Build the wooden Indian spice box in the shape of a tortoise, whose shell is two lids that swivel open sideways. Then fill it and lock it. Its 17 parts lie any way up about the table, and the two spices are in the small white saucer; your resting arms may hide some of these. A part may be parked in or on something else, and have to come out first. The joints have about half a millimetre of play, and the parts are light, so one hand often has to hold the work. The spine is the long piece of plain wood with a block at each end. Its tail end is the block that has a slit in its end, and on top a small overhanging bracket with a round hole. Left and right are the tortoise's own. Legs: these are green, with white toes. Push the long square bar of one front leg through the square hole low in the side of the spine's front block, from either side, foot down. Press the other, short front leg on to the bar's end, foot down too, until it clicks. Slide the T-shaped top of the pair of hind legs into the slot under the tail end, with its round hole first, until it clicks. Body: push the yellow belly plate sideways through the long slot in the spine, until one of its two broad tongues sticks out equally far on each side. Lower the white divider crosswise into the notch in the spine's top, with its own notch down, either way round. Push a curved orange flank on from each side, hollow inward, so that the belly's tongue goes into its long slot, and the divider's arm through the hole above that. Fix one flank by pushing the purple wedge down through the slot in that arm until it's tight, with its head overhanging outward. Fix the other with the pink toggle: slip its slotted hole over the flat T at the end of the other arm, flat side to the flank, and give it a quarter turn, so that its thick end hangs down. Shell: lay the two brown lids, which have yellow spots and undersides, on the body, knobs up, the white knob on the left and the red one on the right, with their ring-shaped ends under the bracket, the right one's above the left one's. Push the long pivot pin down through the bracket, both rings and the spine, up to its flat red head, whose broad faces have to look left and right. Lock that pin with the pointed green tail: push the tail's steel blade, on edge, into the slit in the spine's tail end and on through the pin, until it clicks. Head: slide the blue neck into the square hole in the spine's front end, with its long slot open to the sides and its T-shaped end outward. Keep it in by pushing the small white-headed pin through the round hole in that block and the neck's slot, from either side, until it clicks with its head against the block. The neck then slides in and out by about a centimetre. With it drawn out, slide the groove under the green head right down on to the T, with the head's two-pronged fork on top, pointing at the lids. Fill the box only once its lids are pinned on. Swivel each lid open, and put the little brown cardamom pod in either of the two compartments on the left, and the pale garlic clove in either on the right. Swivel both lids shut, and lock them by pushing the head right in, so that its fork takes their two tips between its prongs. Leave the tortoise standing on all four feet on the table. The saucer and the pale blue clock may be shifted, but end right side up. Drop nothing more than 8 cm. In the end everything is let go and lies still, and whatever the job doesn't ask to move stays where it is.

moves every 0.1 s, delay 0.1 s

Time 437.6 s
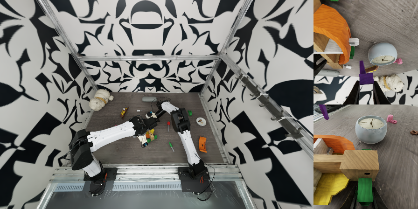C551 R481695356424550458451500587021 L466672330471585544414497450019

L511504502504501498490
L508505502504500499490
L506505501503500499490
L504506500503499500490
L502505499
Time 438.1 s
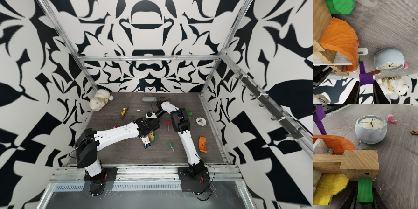C551 R481695356424550458451500587021 L470675331473585545413499450019

L501506498
L500506498
L500504498
hold
hold
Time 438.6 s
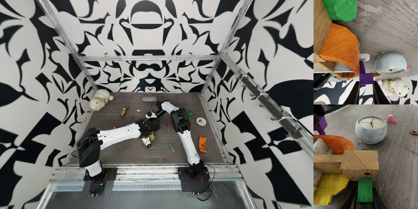C551 R481695356424550458451500587021 L471678331472585545413498450019

L499498499
L499498499
L499497499
L499497500
L499497500
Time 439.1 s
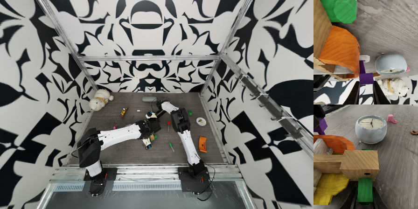C551 R481695356424550458451500587021 L471679330472584546413499450019

L499497500
L499497500
L499497500
L500497500
L500497500
L500497500
L500497501500501500490
L499497502
L500497502499502502490
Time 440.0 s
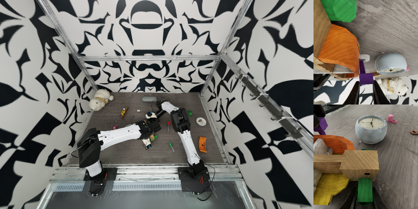C551 R481695356424550458451500587021 L471678331472584547414499450019

L500498503499502503490
L501498503499503503490
L501498503499503504490
L501499503498503504490
L501499503498503504490
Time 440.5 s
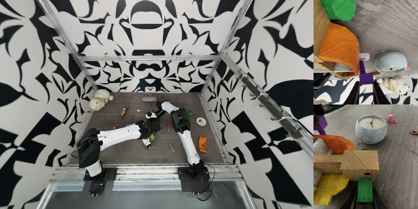C551 R481695356425550458451500587021 L471678331472583547413498451019

L501500503498503505490
L501501503498503505490
L501502503498502505490
L501504503498501504490
L501505502498501503490
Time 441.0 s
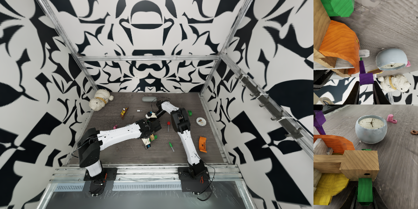C551 R481695356425550458451500587021 L471676331471583547412496453019

L501505502498501503490
L501505501
L501503501
hold
hold
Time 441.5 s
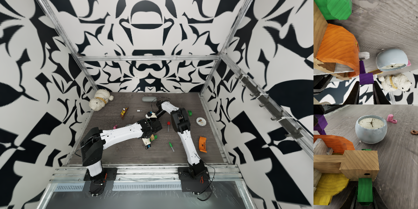C551 R481695356425550458451500587021 L471677332469583546411492454019

hold
L500501501
L500503501
L500504501
L500505501
L500507501
L499508501500499499490
L499509500
L499509500
L499509500
L499509500
L499508499
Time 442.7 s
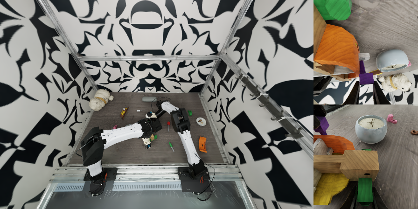C551 R481695356425550458451500587021 L471678332468583546411492454019

L499508499
L499506499
L499504499
L499502499
hold
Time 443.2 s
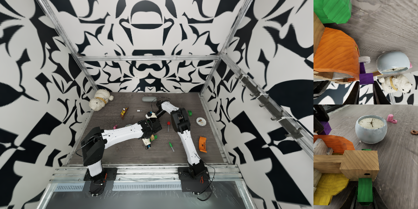C551 R481695356425550458451500587021 L471680332469583546411492454019

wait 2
L499501499
L499502499
L499503499
L500503499
L500502500
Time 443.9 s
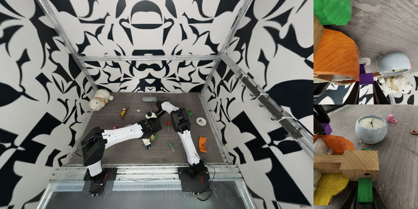C551 R481695356425550458451500587021 L471681332469583546412493454019

hold
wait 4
L500501500500500500514
L500501500500500500505
hold
hold
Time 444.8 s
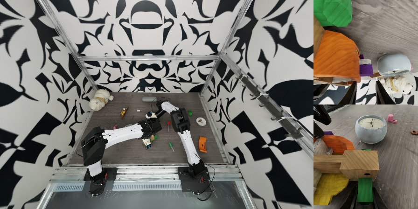C551 R481695356425550458451500587021 L471681332469583546411493454025

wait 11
L499498499
L499497499
L499497499
L499497499
L499497499500500500476
L499497499500500500476
L500497500500500500492
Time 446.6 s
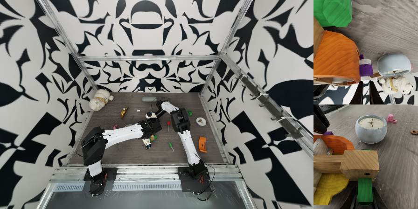C551 R481695356425550458451500587021 L471681332469583546412493454000

L500497500
L501497500
L501497501
L502500500
L503503500
L503506500
L502509499
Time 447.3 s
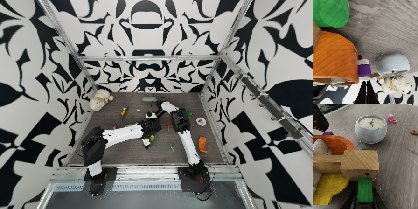C551 R481695356425550458451500587021 L470681332468583546412492454000

L502512499
L503513499
L504513501
L505513501
L504512501
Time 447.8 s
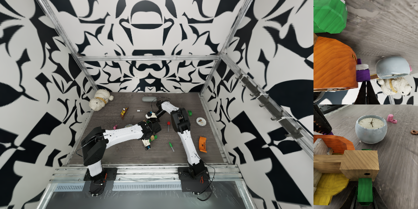C551 R481695356425550458451500587021 L470684331468583546412492453000

L504511500
L504511500
L504510500
L504510500
L504511500
L503510500
L503510501
L503509501
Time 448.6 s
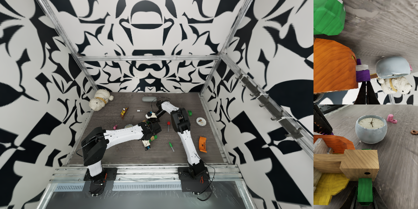C551 R481695356425550458451500587021 L470684331468582547412492454000

L503509501
L503509500
L503509500
L503509500
L503509500
L503509500
L503509500
L503509500
L503504500
L503498500
L503488500
L503478500
L503469501
L501462500
L497469499
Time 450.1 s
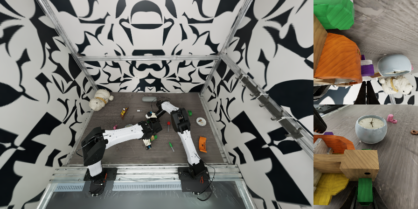C551 R481695356425550458451500587021 L472680332470583547411494454000

L495477498
R501491501500501500490 L487473498
R503482502500502500490 L481464500
R507481504500507500490 L471457501
R509480504500512501490 L462452502
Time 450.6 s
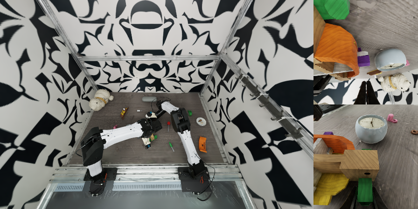C551 R481695356425552459451499587021 L469675332468583545412492453000

R510480505499514502490 L462457499
R510480509499518503490 L460465495
R509480512500521505490 L460471493499502502500
R510480513500524505490 L470478494499502502500
R511479516500525506490 L480482495
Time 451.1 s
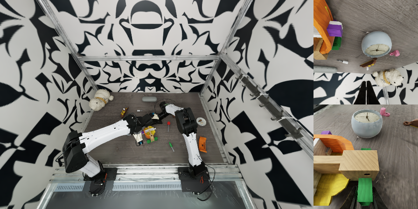C551 R488695354420554475470500595021 L456665332469583546413494451000

R509479517501526506490 L491486496500503501500
R509479518502526506490 L493489496
R510479517502526506490 L493488496
R511479518502526506490 L494488497
R510479517502526506490 L494489497
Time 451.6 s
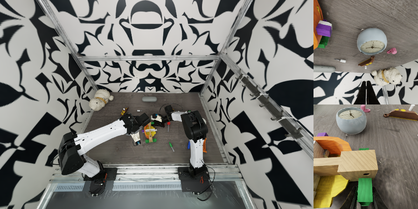C551 R493695353416554499499501600021 L455663332469583546412493453000

R509479516503526506490 L495492498
R509479515503526506490 L497496499
R509479514503526506490 L499498500
R509479512503526505490
R508479510503526505490 L500499502
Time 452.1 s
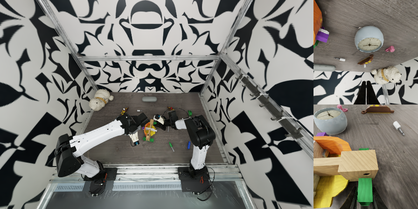C551 R499695354420554525530500595021 L453661331469583546412493454000

R508479509503526505490 L501499502
R508480509503525506490 L501499502
R507480508504525506490 L501499502
R507480507504525506490 L501499502
R506480506504526506490 L501499501
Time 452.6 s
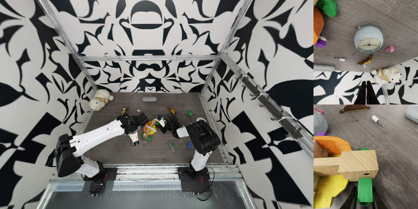C551 R503695352432554549557499582021 L453661331469583546412493454000

R506480506504526506490 L502499501
R506480506504526506490 L502499501
R507481505504527506490 L501499501
R506481505504527506490 L501499501
R505481504504527507490 L501499501
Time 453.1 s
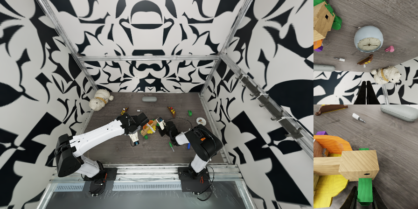C551 R505695350448554566577497564021 L453661331469583546412493454000

R505482503504527507490
R505482502504527507490
R504482501504527507490
R503482501504527507490
R501482501504527508490
